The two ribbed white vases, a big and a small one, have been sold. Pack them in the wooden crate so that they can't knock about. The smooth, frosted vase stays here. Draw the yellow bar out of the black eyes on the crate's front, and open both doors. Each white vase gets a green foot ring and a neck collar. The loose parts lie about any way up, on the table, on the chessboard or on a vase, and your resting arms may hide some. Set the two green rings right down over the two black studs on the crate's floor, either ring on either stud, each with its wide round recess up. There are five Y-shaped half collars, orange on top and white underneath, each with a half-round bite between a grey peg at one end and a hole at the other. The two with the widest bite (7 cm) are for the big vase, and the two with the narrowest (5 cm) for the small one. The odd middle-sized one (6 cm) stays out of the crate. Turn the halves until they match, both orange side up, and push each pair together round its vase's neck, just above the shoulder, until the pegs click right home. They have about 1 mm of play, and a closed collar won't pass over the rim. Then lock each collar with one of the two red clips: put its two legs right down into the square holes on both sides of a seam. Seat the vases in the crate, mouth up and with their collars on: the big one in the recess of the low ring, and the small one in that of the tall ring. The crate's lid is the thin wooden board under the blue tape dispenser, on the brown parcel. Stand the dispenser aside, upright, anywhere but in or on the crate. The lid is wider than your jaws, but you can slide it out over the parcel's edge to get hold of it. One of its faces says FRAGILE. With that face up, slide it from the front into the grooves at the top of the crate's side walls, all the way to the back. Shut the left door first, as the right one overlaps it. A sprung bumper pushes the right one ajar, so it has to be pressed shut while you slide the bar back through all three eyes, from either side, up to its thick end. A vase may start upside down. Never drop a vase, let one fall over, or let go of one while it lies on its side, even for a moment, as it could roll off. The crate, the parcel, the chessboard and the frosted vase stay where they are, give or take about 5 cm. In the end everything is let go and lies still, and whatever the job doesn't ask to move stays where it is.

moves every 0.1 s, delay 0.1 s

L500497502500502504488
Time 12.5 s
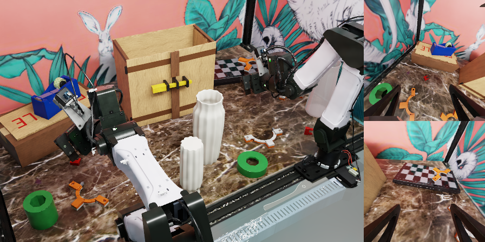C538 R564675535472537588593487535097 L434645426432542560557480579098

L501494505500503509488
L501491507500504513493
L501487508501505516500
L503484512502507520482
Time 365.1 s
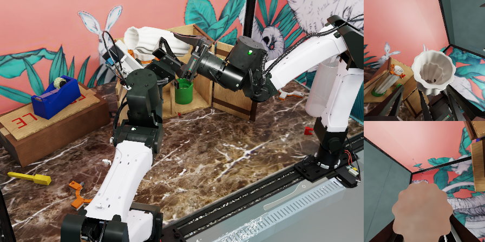C538 R491604458412467535459589480057 L482601445497472596570431482086

L500476503506502498500
L500480501505502498500
L499479499505502498500
L498479499505502498500
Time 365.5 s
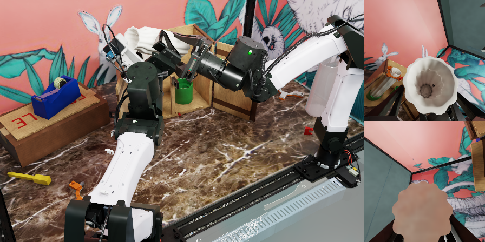C538 R491604458412467535459589480057 L483599448498471596569430481086

L498480500505502498500
L499485500504501499500
L500488499504500499500
L500490497503500500500
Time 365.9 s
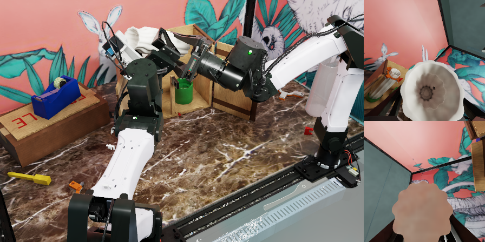C538 R491604458412467535459589480057 L482598450498472596569430481086

L499493497503499500500
L498496497502498501500
L499497498
L499498498
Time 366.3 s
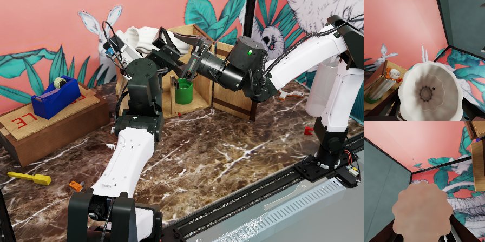C538 R491604458412467535459589480057 L482598450498471596570431480086

L499498498
L499497498
L499497498
L499497498
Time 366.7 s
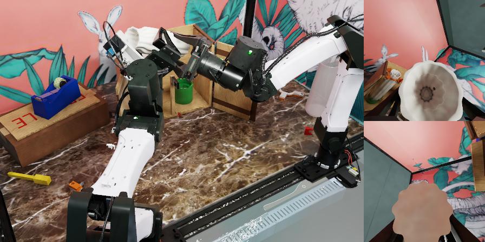C538 R491604458412467535459589480057 L482598450497470595570431481086

L499497498
L499497498
L499497498
L499497498
L499498498
L499498498
L499498498
L499498498
L499498498
L500498498
L500498498
L499498499
L499499499
L499498499
L500498498500500500460
L500499499500500500460
L500499499500500500474
L499499499500499500482
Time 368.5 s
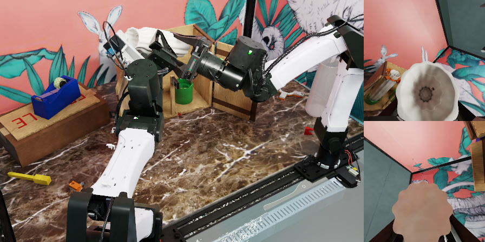C538 R491604458412467535459589480057 L482597450497470595570432480062

L499499499500499500482
L499499499500499500482
L499499499
L498499499
L498499499
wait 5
R501499500500501501514
R501498501500501501513
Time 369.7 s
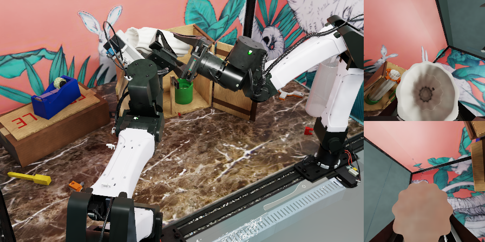C538 R491604458412467535459589480057 L482597450497470595570432480062

R512501500501502501511
R521506499501503500500
R530511495502503499500 L502499500
R533512492502503499500 L502498499
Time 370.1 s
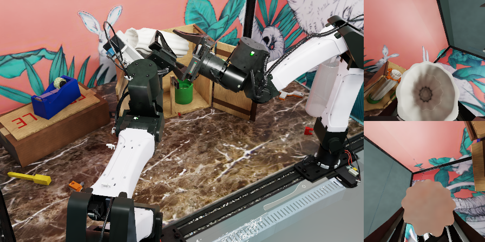C538 R494605458413466536458589481069 L482598450496471596571431482062

R530510491503503499500 L501498499
R521510494502503498500 L501497499
R517512496502502497500 L501498500
R515513496502501496500 L501498500
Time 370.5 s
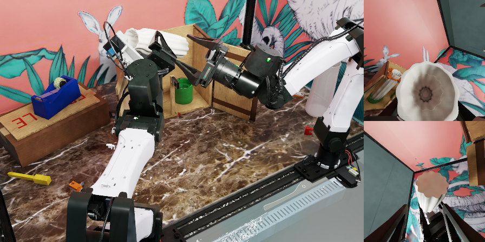C538 R501606455414465536456588482069 L482598450496471596571431482062

R514513496501501496500 L501497499
R513512495501501497500 L502497499
R511512496501501497500 L502497499
R505511497500500497500 L501497499
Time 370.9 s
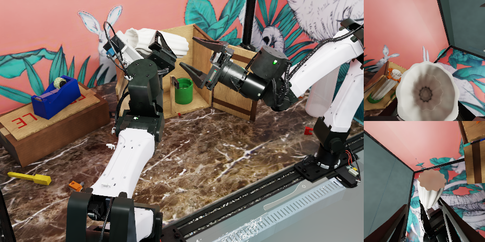C538 R504607454413465535457588482069 L482598450496471596571431482062

R500508498499500497500 L501497499
R498506498498499498500 L501497499
R498506498 L502497500
R498506498 L502497499
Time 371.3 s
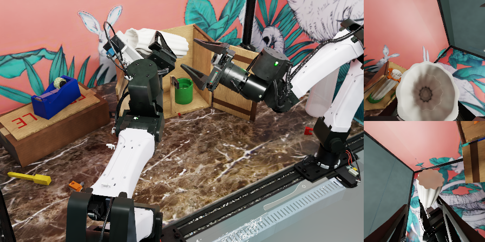C538 R505608453413465535457588481069 L482598450496471596571431482062

R498506498 L501497499
R498506498 L501497499
R498506498 L501497499
R498506498 L502497499
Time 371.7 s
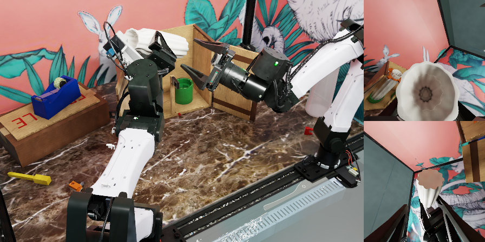C538 R505608453413465535457588480069 L482598450496471596571431482062

R498506499 L502497499
R499505500 L501497500
R499503500 L501497500
R500503500 L501497499
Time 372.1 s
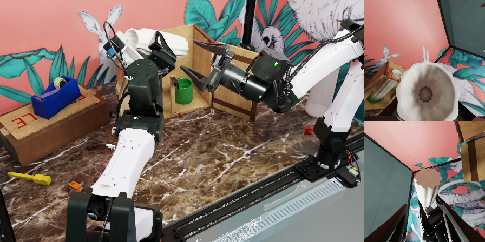C538 R505608453413466535458588480069 L482598450496471596571431482062

R500502500 L502496499
L502496499
L502497499
L501496499
L501496499
R504509502500501494488 L501496499
R508516503500501490488 L501496499
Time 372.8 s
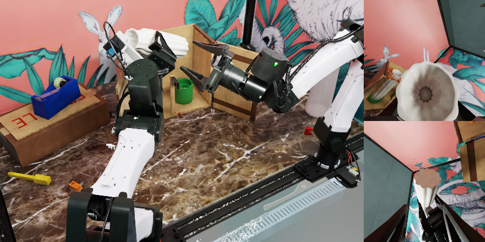C538 R504609453412467535459589480066 L482598450496471596571431483062

R512522504499501486493 L502496499
R515526506499501484500 L502497499
R519521510499499481484 L501496499
R522515514499498479484 L501496499
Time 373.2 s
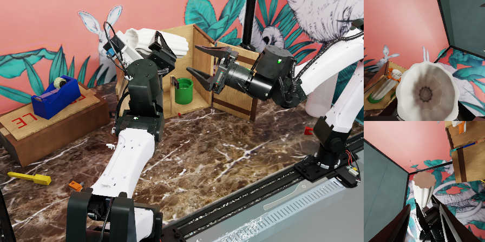C538 R508611454410476536468592479054 L482598450496471596571431483062

R522512517499497479491 L504500498499504504490
R518513518499497481500 L508504497497506508490
R512517514499497481500 L511507497495508511490
R511521512499496481500 L514508496495509513490
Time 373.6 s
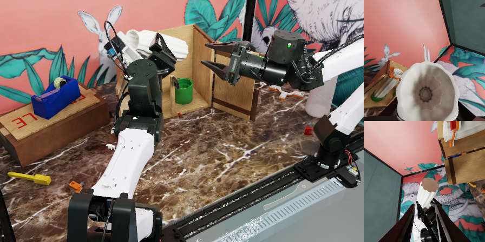C538 R515611459407491536482596478041 L482600450498474597573433484062

R516518520499497480500 L515518497493510514490
R523512528499498479500 L516527498491511515490
R524509530499499480500 L515533499490510515490
R521511526499498480500 L516535500490510514490
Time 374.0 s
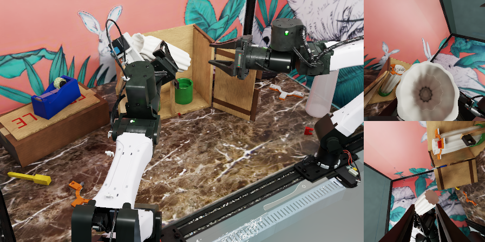C538 R520614468407508537499597477041 L484604449507480598580442483062

R517518523500496479500 L517532499492510512490
R516520524500496479500 L517530498493509512490
R515518524500495480500 L516527496494509511490
R516514527500496481500 L517528495494509512490
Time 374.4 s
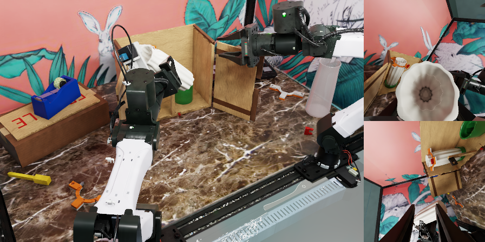C538 R526616478411525538516595475041 L488613448515490598585450482062

R518511529500496482500 L519530495494510512490
R520508532499497483500 L520534495494510513490
R516507523499496486500 L518528495495509510490
R514507521499496488500 L517526495496508510490
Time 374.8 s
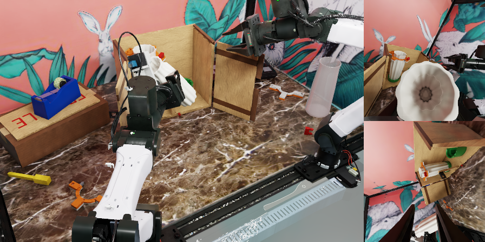C538 R532618491418540540531591472041 L492622447522499597589459479062

R514507521500496488500 L516524495496508509490
R514506526500497488500 L517527495496508510490
R516503531500499488500 L517529495495508510490
R517505532500499487500 L517534496494507512490
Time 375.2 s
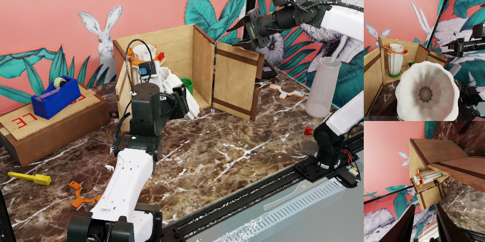C538 R536620500423551539541586469041 L496630446528507596591467476062

R518508534500499486500 L517538496493507513490
R519510536500499485500 L515543497492506514490
R515509524500498489500 L510533499493504511490
R515509522500499489500 L508529499494503510490
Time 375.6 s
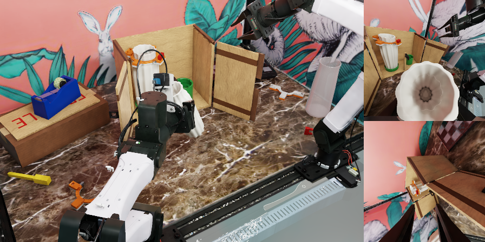C538 R541621513432561540551579467041 L501641444534518592593476471062

R516510522501499488500 L509525498495504509490
R518509530501501486500 L512527496495506510490
R520512535501502485500 L512531496494506510490
R521515534501502485500 L512531496493506511490
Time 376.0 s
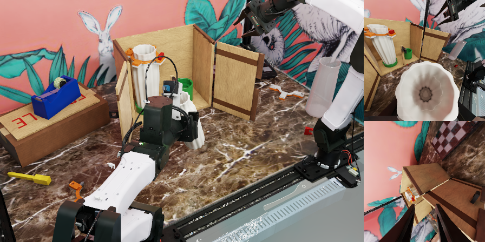C538 R545624521439569540560573466041 L504648443536527589593483467062

R521517533501502484500 L511530495493506511490
R521517532500502484500 L510528495494507511490
R521516533500502484500 L510527495494507511490
R522520535500502483500 L510521497494507511490
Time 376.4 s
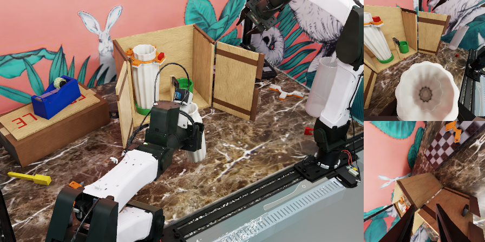C538 R549628532450577541568563464041 L508656442539537585592491462062

R524524536500502482500 L512514498495508510490
R524527537499502481500 L512506500497508510490
R521521527499502485500 L510496502500506507490
R520522526499502484500 L510491504502506504490
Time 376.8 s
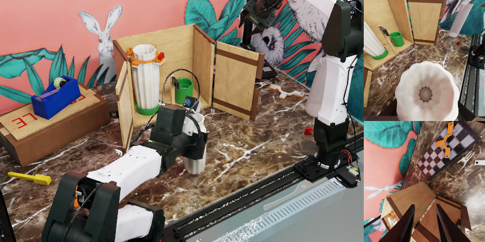C538 R553635543463584540576552461041 L510663440540548578589498455062

R521525526500502483500 L509493504501505503490
R522528532500502481500 L510496504500506502490
R520525525499502485500 L509494504501505501490
R521528524499503484500 L507501502501503500490
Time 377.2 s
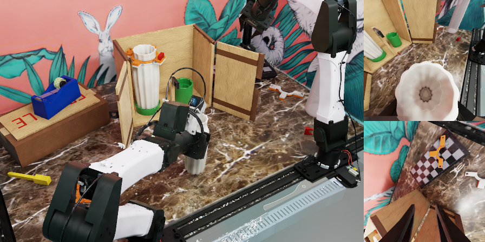C538 R556642551476588540582540460041 L512664441540551576588503452062

R521530523499503483500 L506510500501503499490
R520534527499503481500 L505517498501502498490
R516540528500503480500 L504517499
R513543527500502480500 L505510500502502498490
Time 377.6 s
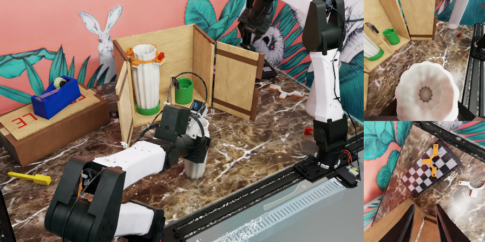C538 R560653559492592539587525458041 L512669441540552575587504451062

R511541527502502481500 L505507500
R508538524502502483500 L504509499
R506535519502502484500 L504511498499502499490
R506531514501502486500 L503512497
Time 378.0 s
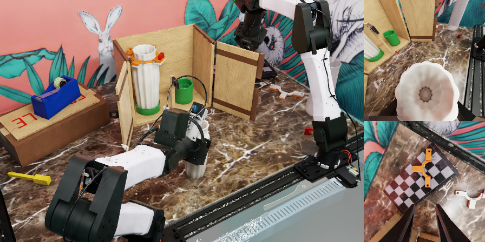C538 R562665565506593537589512456041 L512669441541550577587504451062

R506521511501502489500 L503513496497502500490
R506517509501502491500 L502513495496502500490
R505514507501503493500 L502512495496502500490
R504515505501503493500 L502512494496502500490
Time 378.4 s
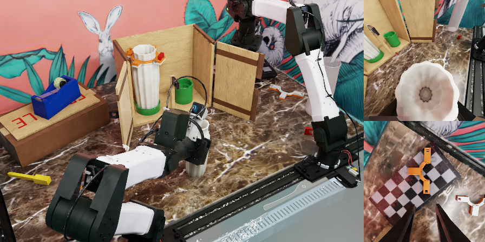C538 R562673567514592536590504456041 L512669442541549577587504451062

R503516504500503494500 L502512494496502500490
R504513503500503495500 L502512494496502500490
R505507503500502496500 L502510496496501499490
R506503502501502497500 L502507497496501498490
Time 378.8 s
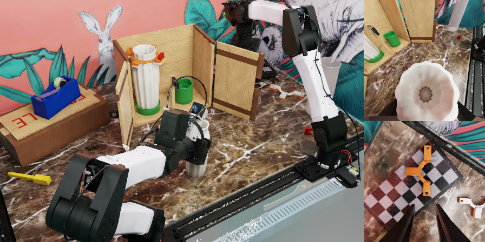C538 R561676568518592536589500455041 L513669442541549577587504451062

R506500501501502498500 L501504499497500498490
R507501500500502498500 L501501500497499497490
R507501499500502498500 L502500500497499497490
R507501499500502498500 L502500500497500497490
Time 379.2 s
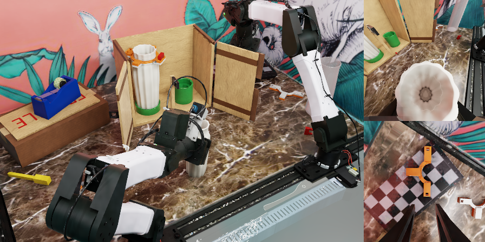C538 R561676568518592536589501455041 L513669442541549577587504451062

R507501499500502498500 L502500500498500497490
R507501499500502498500 L502500500498500498490
R507501499500502498500 L502500500498500498490
R507501499 L502500500498500498490
R506501499 L502500500498500498490
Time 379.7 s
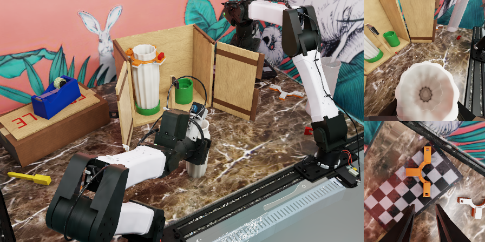C538 R561676568518592536589500454041 L513669442541549577587503451062

R505500499 L502500500498500498490
R504499500
R504499500
R504499500
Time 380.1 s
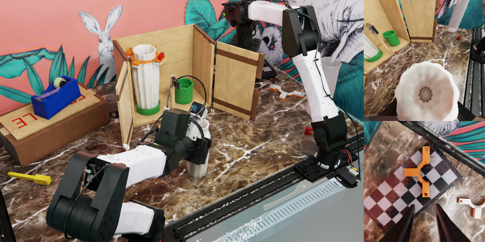C538 R562676568519591536589500454041 L513669442542549577587502451062

R504499500
R504499500
R503499499
R502499499
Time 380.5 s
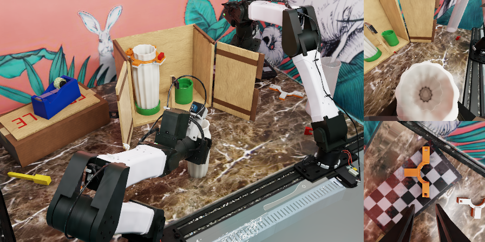C538 R562676568519591536589500454041 L513669442542549576587501451062

R502499499
R503499499
R503499499
R503499499
R502499499
R502499499
R502499499
R502499499
R506510503 L499501501
R510520506 L499503501
R509526507499499499500 L499505500
R508527509499498499500 L499508499
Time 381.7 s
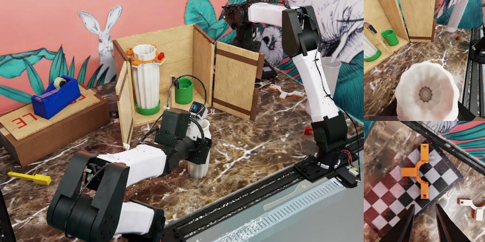C538 R563680568520592535588498453041 L513669442542549576587501451062

R504523510 L499508499
R502526508498497500500 L498508498
R501526505497498500500 L498511496498500501525
R502524504497498500500 L497514494496500502525
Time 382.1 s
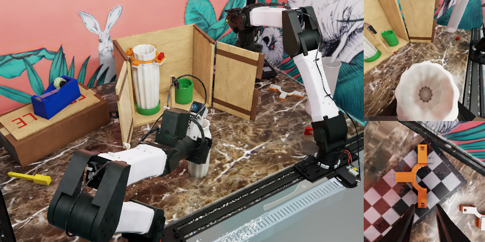C538 R565684570520591536589499454041 L513669442543549576587501451064

R501521503497498500500 L495511488495501502519
R501518502497498500500 L493505483495501502500
R500519502497498500500 L491494479497501502500
R501519501496498500500 L489487477
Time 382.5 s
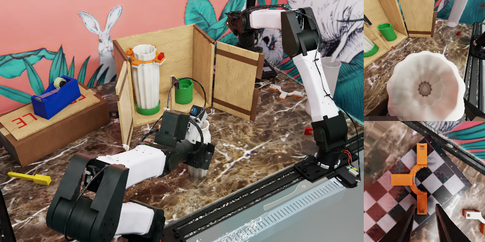C538 R566686571520591536589499454041 L512672439542554573587500450085

R499511502498499501500 L488480477501502501500
R497502503500500501500 L487474478503502501500
R496500502 L490478484503501501500
R496501502 L494486488
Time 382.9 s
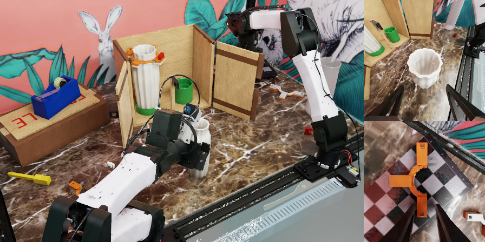C538 R566687571520591536589498454041 L508664433542551575587500450085

R497501503 L497494493501501501500
R498501503 L497494495
R498501503 L498488497504501500500
R498501503 L499489501504500499500
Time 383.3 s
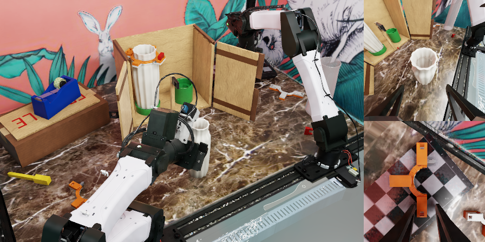C538 R566687571520591536589498454041 L507662430542552574587500450085

R498501503 L500490505504499498500
R498501503 L500492505504499498500
R498501503 L500492505504499498500
R498501503 L501492505504499499500
